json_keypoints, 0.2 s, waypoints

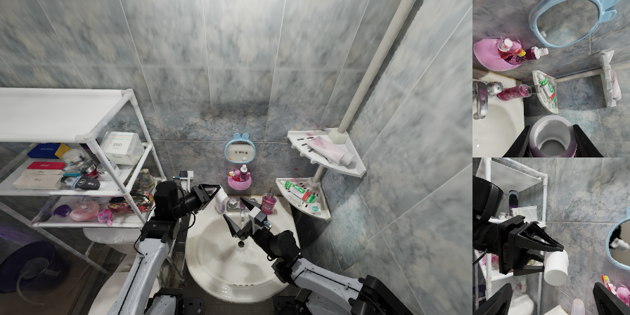R 242 19 301, 63 71 30, 74 -67 5, 82. L 310 89 305, 62 -75 -22, -12 -37 92, 42. Camera -79 28 867, 71 -2 -71, -1 -100 2
{"right": {"points": [166.6, -67.0, 264.9, 204.7, 53.2, 298.6, 280.0, -15.9, 304.1]}, "left": {"points": [236.0, 179.1, 331.9, 306.7, 77.4, 333.7, 314.3, 100.3, 277.0]}}

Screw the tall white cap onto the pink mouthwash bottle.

{"right": {"points": [165.5, -62.5, 270.1, 204.4, 55.6, 309.3, 277.9, -14.4, 315.5]}, "left": {"points": [227.1, 181.4, 360.5, 300.5, 86.1, 354.2, 304.4, 92.5, 335.7]}}
